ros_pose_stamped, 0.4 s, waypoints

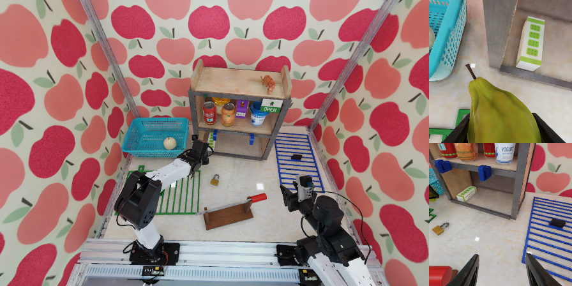R 218 -237 205, 90 27 -33, 28 -96 0, 54. L 426 150 99, 69 1 -72, 9 -99 7, 62. Camera -94 55 867, 62 1 -78, 2 -100 0
right_pose: {position: {x: 0.2179, y: -0.2374, z: 0.2048}, orientation: {x: -0.808, y: -0.117, z: -0.572, w: 0.081}}
right_gripper: {position: 0.0544}
left_pose: {position: {x: 0.4258, y: 0.1502, z: 0.0990}, orientation: {x: 0.927, y: 0.055, z: 0.372, w: 0.016}}
left_gripper: {position: 0.0623}

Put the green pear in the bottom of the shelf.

right_pose: {position: {x: 0.2178, y: -0.2374, z: 0.2047}, orientation: {x: -0.808, y: -0.117, z: -0.571, w: 0.081}}
right_gripper: {position: 0.0549}
left_pose: {position: {x: 0.4254, y: 0.1024, z: 0.0796}, orientation: {x: 0.857, y: 0.025, z: 0.512, w: 0.053}}
left_gripper: {position: 0.0483}
